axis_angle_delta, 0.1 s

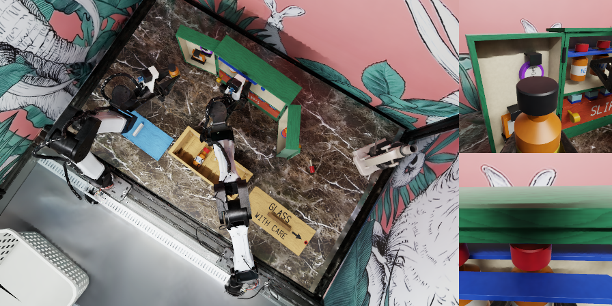R 559 43 181, 100 -3 2, -3 -100 -1, 31. L 439 257 172, 91 -41 5, -41 -91 1, 31. Camera 203 -116 1229, 10 7 -99, 53 -85 0

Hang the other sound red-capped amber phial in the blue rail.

right position: 0.0 1.3 -0.1; rotation: -0.25 0.07 0.97 2.0; gripper: 2.1
left position: 0.0 0.0 0.0; gripper: 2.1
